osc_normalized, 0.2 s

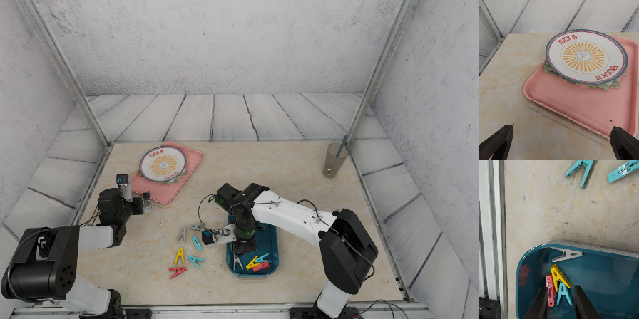R 172 -53 107, -14 16 -98, 98 14 -12, 27. L 390 326 89, 89 5 -45, 4 -100 -2, 93. Camera -153 -57 875, 67 0 -74, -1 -100 0

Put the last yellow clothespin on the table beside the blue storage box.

[-0.018, -0.094, -0.221, 0.002, 0.054, 0.162, 0.37, 0.000, 0.000, 0.000, 0.000, 0.000, 0.000, -1.00]
